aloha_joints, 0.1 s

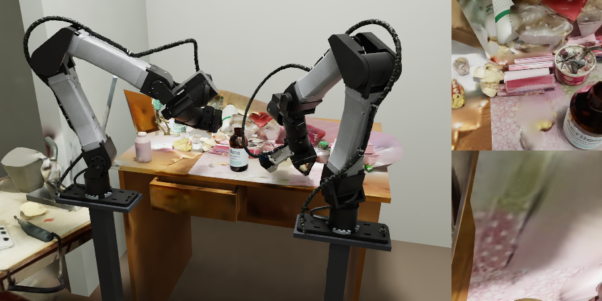R joints 40 80 39 -37 23 -75, 233 -203 42, 40 -17 -90, 86 40 31, 28. L joints -74 71 43 -25 -55 -42, 211 78 167, 88 -11 -46, -16 -98 -8, 84. Camera -869 -266 549, 89 24 -39, 26 -97 0
[-1.285, 1.246, 0.746, -0.430, -0.952, -0.733, 0.90, 0.692, 1.391, 0.684, -0.640, 0.399, -1.310, 0.30]

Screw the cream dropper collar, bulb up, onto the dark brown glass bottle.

[-1.396, 1.400, 0.697, -0.183, -1.172, -0.860, 0.91, 0.724, 1.431, 0.721, -0.655, 0.476, -1.406, 0.00]
